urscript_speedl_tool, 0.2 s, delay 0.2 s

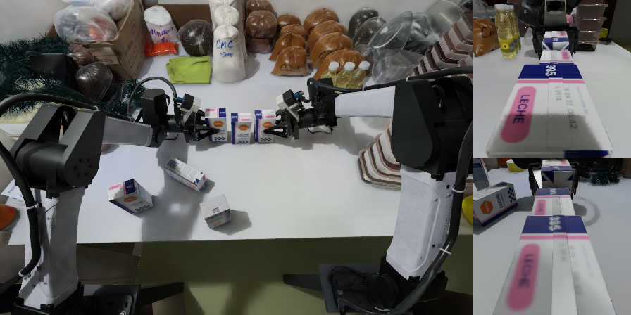R 99 490 403, -96 28 -1, 0 0 100, 33. L -66 489 404, 100 9 2, 2 0 -100, 35. Camera 563, 0 86 51, 100 0 0

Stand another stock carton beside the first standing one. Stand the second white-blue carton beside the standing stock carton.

speedl(in_tool([-0.002, 0.000, 0.003, 0.00, 0.00, 0.00]), a=5) # right
rq_move(192) # right
speedl(in_tool([0.000, 0.000, 0.000, 0.00, 0.00, 0.00]), a=5) # left
rq_move(186) # left
